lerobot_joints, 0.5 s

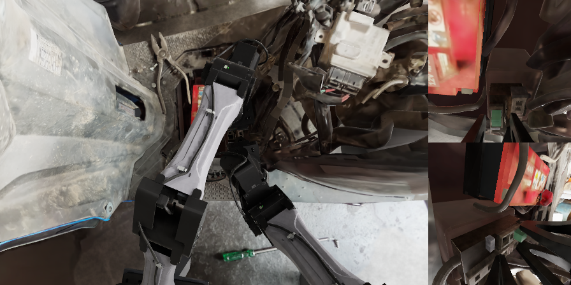R joints 42 110 59 6 18 -74, 385 71 42, 69 21 -69, 65 23 72, 0. L joints -14 134 117 -78 3 -29, 419 99 51, -10 -3 -99, 26 -97 0, 29. Camera 259 76 774, 15 8 -98, 13 -99 -6
{"right_j1.pos": 41.9, "right_j2.pos": 110.3, "right_j3.pos": 59.1, "right_j4.pos": 5.7, "right_j5.pos": 17.9, "right_j6.pos": -74.4, "right_grip.pos": 0, "left_j1.pos": -14.0, "left_j2.pos": 133.7, "left_j3.pos": 116.8, "left_j4.pos": -77.6, "left_j5.pos": 3.5, "left_j6.pos": -28.9, "left_grip.pos": 31}

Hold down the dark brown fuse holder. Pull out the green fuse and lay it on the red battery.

{"right_j1.pos": 41.6, "right_j2.pos": 111.1, "right_j3.pos": 57.7, "right_j4.pos": 2.6, "right_j5.pos": 16.8, "right_j6.pos": -74.6, "right_grip.pos": 0, "left_j1.pos": -14.0, "left_j2.pos": 134.1, "left_j3.pos": 117.3, "left_j4.pos": -78.6, "left_j5.pos": 3.2, "left_j6.pos": -29.0, "left_grip.pos": 31}
